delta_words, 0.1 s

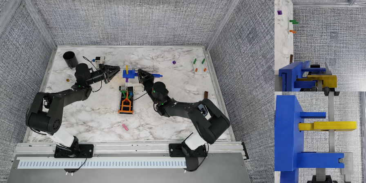R 25 710 512, -49 -1 87, 1 -100 0, 21. L -91 698 523, 90 1 43, 2 -100 -1, 8. Camera 923, 2 87 48, 100 -2 0

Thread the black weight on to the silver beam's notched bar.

R left 2 down 1 tipaway 0 close 21 L right 0 tipaway 0 close 1
